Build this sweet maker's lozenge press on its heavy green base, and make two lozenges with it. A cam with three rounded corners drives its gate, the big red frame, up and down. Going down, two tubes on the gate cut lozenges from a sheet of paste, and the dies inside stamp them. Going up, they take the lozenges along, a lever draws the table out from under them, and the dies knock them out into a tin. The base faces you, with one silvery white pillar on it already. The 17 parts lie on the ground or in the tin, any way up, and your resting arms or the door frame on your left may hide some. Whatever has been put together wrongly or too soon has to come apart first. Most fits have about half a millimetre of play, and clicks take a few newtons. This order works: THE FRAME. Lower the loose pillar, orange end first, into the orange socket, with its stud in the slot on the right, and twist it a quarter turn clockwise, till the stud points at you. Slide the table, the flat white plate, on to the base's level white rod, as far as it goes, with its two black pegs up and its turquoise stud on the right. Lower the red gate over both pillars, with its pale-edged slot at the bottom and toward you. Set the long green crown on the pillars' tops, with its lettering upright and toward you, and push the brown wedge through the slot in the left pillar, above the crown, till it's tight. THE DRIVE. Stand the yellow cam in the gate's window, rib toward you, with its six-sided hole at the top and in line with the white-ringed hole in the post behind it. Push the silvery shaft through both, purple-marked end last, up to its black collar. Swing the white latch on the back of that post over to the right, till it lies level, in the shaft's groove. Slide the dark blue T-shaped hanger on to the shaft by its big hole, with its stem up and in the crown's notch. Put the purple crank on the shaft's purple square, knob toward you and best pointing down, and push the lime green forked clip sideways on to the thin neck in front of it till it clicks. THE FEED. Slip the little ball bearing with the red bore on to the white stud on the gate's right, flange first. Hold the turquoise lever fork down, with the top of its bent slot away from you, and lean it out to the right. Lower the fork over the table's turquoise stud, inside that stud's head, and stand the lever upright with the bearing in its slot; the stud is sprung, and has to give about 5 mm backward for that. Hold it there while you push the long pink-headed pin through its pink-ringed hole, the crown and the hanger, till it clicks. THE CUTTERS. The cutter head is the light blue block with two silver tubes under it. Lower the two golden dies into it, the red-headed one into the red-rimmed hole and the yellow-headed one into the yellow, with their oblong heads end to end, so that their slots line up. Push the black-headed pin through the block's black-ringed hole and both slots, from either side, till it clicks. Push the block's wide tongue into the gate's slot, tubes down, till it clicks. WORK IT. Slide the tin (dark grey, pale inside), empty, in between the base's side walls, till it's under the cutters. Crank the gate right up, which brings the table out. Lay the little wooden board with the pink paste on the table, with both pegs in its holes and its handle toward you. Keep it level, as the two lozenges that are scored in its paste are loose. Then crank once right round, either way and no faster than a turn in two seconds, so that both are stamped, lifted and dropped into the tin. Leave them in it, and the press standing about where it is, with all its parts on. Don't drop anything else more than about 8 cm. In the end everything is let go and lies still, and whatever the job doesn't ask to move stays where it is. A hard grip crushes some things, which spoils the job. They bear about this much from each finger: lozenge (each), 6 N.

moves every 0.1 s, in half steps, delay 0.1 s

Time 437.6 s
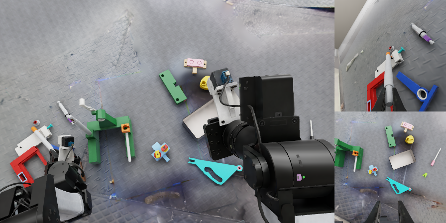C568 R527616289486587547596500528027 L402695293435536567568568528011

L513506491496506501490
L509508492
L507508490
L505508489
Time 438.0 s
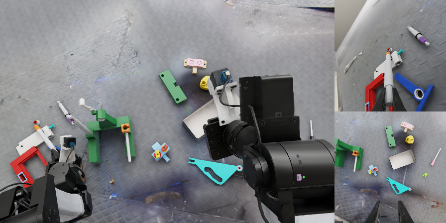C568 R527616289486587547596500528027 L403695293437536569569568526011

L505508489
L505508491
L505508491
L502508492
L500508492
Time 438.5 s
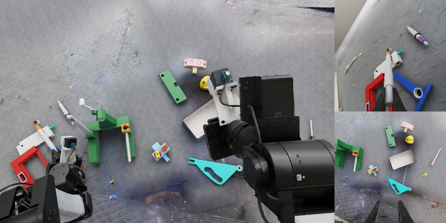C568 R527616289486587547596500528027 L404695293438536570569568525011

L500506494
L498506493
L497506495
L497506495
L497506495
L497506495
L497506495
L497506495
L499506496
L499504498
L499504498
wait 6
L501496498
L501490498
L499484498
L498476499
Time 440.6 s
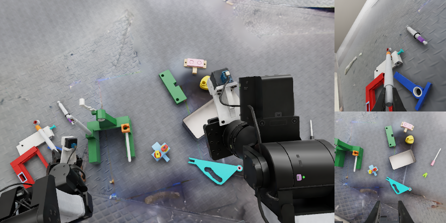C568 R527616289486587547596500528027 L404694292438537569568569525011

L498470501
L499470502
L498460501
L497448503
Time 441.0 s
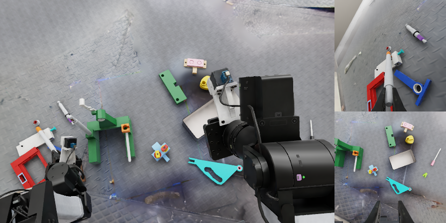C568 R527616289486587547596500528027 L404693291439540568569569522011

L496436505508500502490
L495426511512500503490
L482424534525498493490
L470424560540498484490
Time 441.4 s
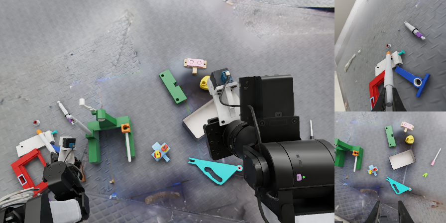C568 R527616289486587547596500528027 L405690289439545566571568519011

L466402582554496480490
L462374589564494481490
L472378575557496489490
L480346577553496503490
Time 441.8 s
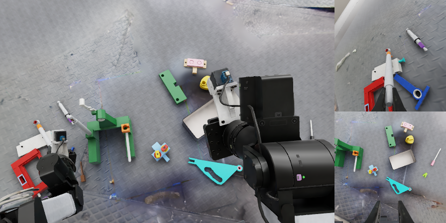C568 R527616289486587547596500528027 L403688295443547567578557526011

L484358564545496509490
L484366558542498512490
L488346565541496518490
L488362557537496517490
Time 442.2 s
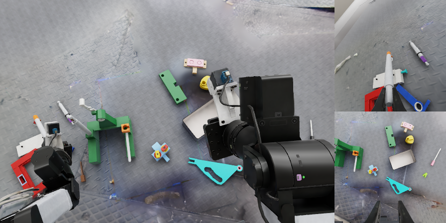C568 R527616289486587547596500528027 L402682300443544569579554531011

L487364554539496517490
L474384563535494502490
L464406575529490485490
L467380603537492479490
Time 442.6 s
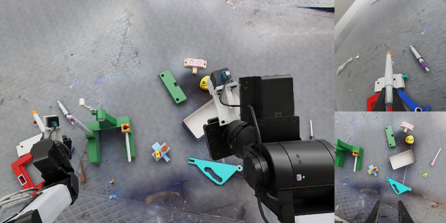C568 R527616289486587547596500528027 L402677304442545568579553531011

L477362616546496478490
L493354612549500481490
L507350608552504486490
L509378579544504492490
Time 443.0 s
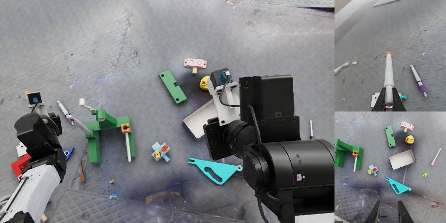C568 R527616289486587547596500528026 L398664318444544571582540540011

L528382583541508487490
L539386588537508481490
L559396594529508473490
L570412589520506466490
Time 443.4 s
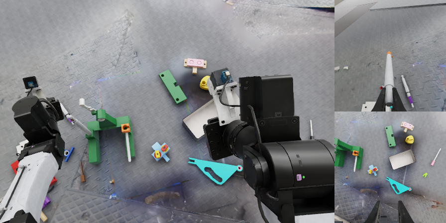C568 R527616289486587547596500528026 L403656327450545574587530540011

L555434562516504473490
L556456545507502469490
L562466538501500467490
L549454541508498473490
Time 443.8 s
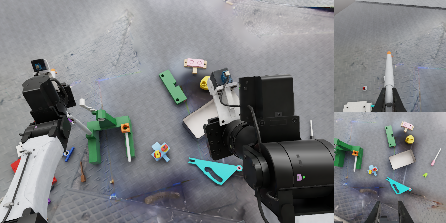C568 R527616289486587547596500528026 L414655334460556573592517536011

L560444538508498473490
L572446531504496470490
L557444533507496475490
L563444526505494474490
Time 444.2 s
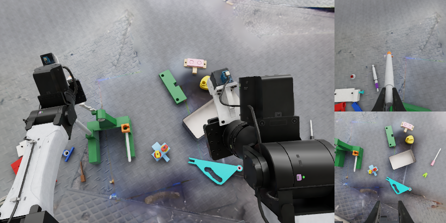C568 R527616289486587547596500528026 L425656335469568566593508536011

L568448515499492473490
L556448516503492476490
L564446508501490475490
L569450499497488474490
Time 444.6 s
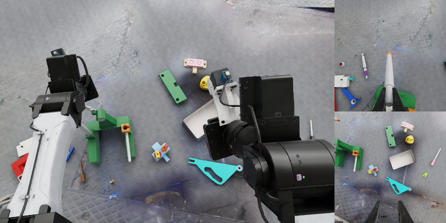C568 R527616289486587547596500528026 L435655333476579557592500538011

L560450501498488479490
L564450493496488478490
L565452483493486479490
L561452482493486479490
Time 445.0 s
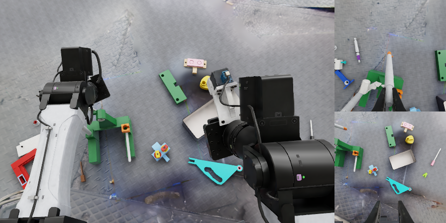C568 R527616289486587547596500528026 L446653328482587545590497543011

L562450474493484481490
L559452467490484483490
L559452463490482485490
L555456460489484487490
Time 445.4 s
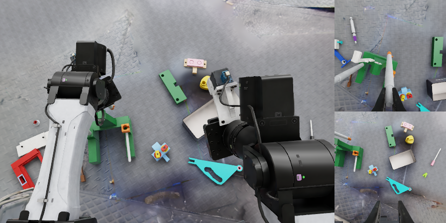C568 R527616289486587547596500528026 L456649319486594532587496548011

L546462461490486491490
L538468467493488494490
L531470478497490495490
L526472489502492494490
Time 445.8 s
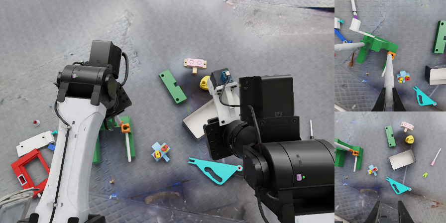C568 R527616289486587547596500528026 L463646309488598518585501553011

L519472505508494494490
L512484518514496496490
L508492529516496496490
L507496533520496495490
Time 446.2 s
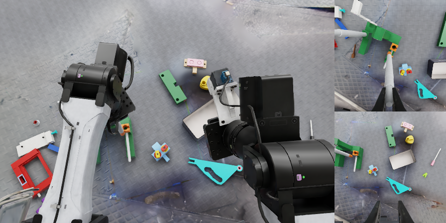C568 R527616289486587547596500528026 L465646304488599511584504554011

L507492540522498496490
L509492542524498495490
L510482546528498496490
L510478545528498496490
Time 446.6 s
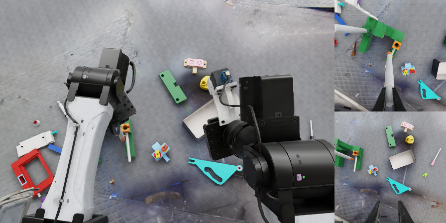C568 R527616289486587547596500528026 L465651303487599507584507554011

L508468544531498494490
L508462544531498494490
L509458542531498494490
L509452542531498494490
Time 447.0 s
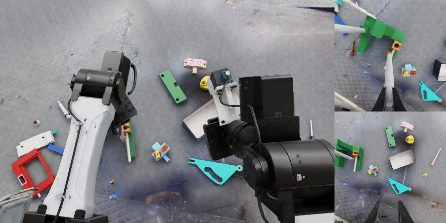C568 R527616289486587547596500528026 L465654304487599507584507554011

L507452541531498494490
L506456537528498496490
L505464533524500496490
L504478524515500498490
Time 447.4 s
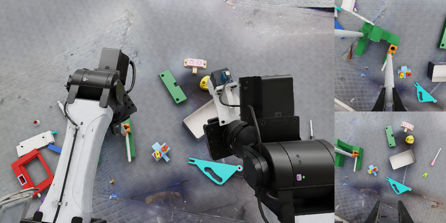C568 R527616289486587547596500528026 L465650306489598514583502555011

L503492520511500499490
L501500511
L501504502
L501506498
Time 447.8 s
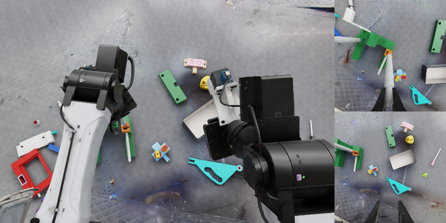C568 R527616289486587547596500528026 L466647309490597521583497555011

L499506496
L499506496
L499506496
L499506496
L499506496
L499504496
hold
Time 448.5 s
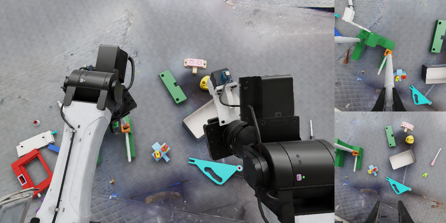C568 R527616289486587547596500528026 L466648309489597520583497555011

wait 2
L499502498497510503490
L499502496496520505490
L499502496496518505490
L499502496497514503490
L500498500499510502490
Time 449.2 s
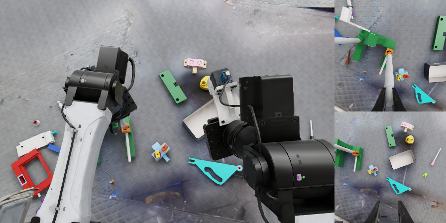C568 R527616289486587547596500528026 L466649308489598519586499552011

L498496499499508502490
L498496499502506501490
hold
hold
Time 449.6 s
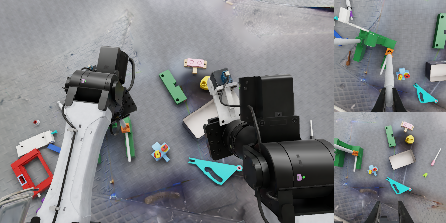C568 R527616289486587547596500528026 L466649308489598519587500549011

L501492504
L501492504
L499494504
L499496502
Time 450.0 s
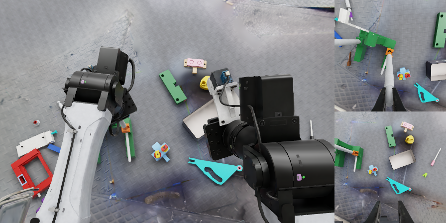C568 R527616289486587547596500528026 L466648308489597520588500548011

hold
hold
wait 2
L501506498
L501508498498502501490
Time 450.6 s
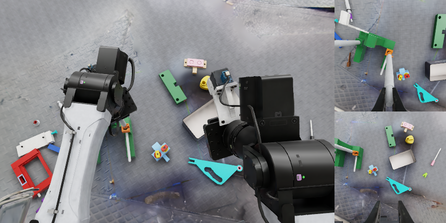C568 R527616289486587547596500528026 L466648308490597521588499548011

L498510499
L498510501499504502490
L498510499
L500508500
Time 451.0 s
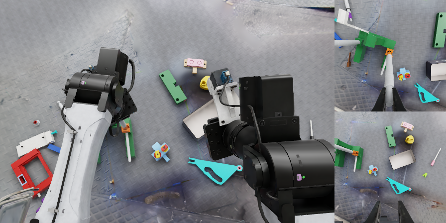C568 R527616289486587547596500528026 L466649308489597520588500547011

L500504500
L498504499
L498508499
L498510499
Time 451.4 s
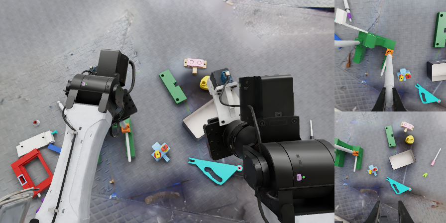C568 R527616289486587547596500528026 L466650308489597520589500546011

L500510500
L501512498
L501512498
L499512498
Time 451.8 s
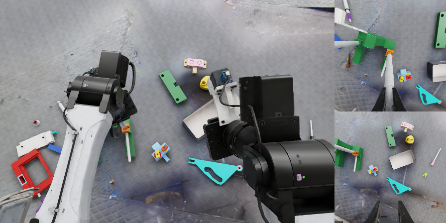C568 R527616289486587547596500528026 L466651308489597521589500546011

L501508498
L501506498
L501506498
L500506500
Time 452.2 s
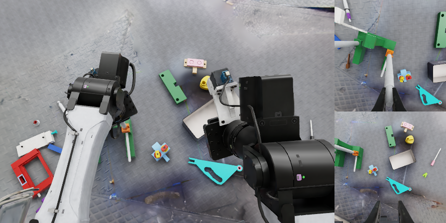C568 R527616289486587547596500528026 L466652308489597521589500546011

L500506500
L500506500
L500506500
L500506500
L500506500
L500506500
L501506498
L501506498
L500506500
L498506499498500499508
L500506500
L501506498
L502506499
L501506498
L499504502
L496504507
L495504509
L496504513500502500500
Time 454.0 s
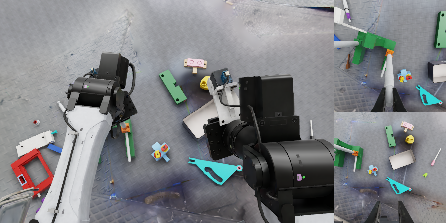C568 R527616289486587547596500528026 L466652308489597521589500546011

L495504517
L495504519
L491504523504500499500
L491504524
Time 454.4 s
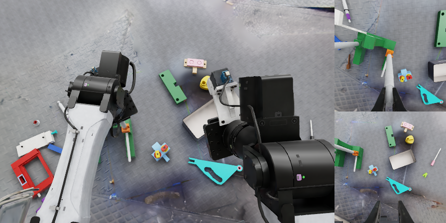C568 R527616289486587547596500528026 L466652309489597520589501545011

L488504528
L489504532506500502500
L489504530506500502500
L490504526506498502500
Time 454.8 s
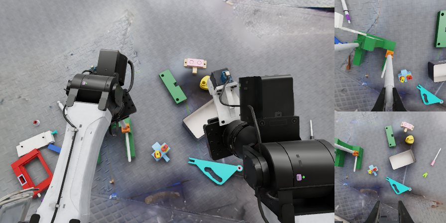C568 R527616289486587547596500528026 L465652310490597520590500544011

L491502523506498500500
L491502523506498500500
L493502523506498500500
L493502523506498502500
L494502521506498502500
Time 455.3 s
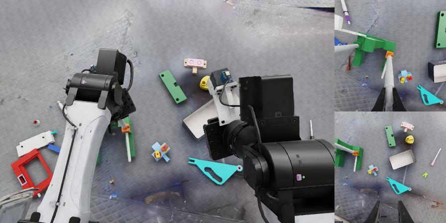C568 R527616289486587547596500528026 L465652310490597520590500544011

L496500515506498502500
L499496512506498502500
L500492508
L501492504
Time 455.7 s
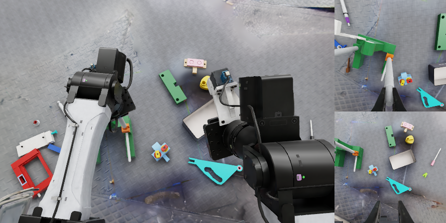C568 R527616289486587547596500528026 L464654312489597521590500545011

L501492504
L501492502
L501492502
L502492501
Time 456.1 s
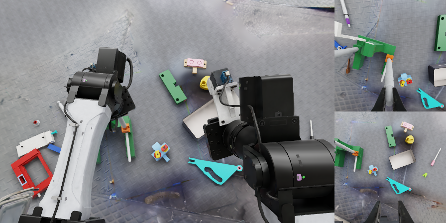C568 R527616289486587547596500528026 L464654313489597521589500545011

L502492501
L501494498
L501494498
L501494498
L501494498
L501494498
L501494498
L501494498
L501494498
L499500498
L499504498
L499508498499500498500
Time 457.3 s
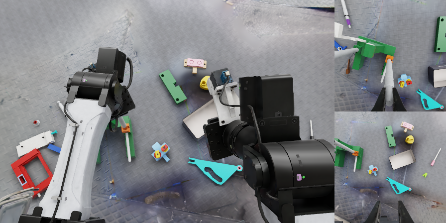C568 R527616289486587547596500528026 L464654313488597522589500545011

L499512498
L501516498
L501522498
L501524498
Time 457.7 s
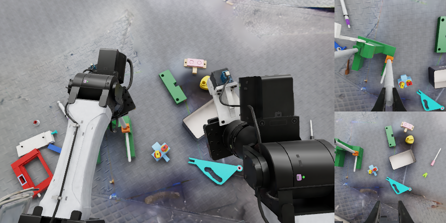C568 R527616289486587547596500528026 L464655313488597522589500545011

L499522496
L499520496
L501520496
L501518496
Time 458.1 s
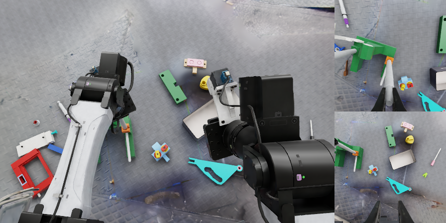C568 R527616289486587547596500528026 L464658313488597522589500545011

L502516494
L501518496
L501522496
L501526496495500496500
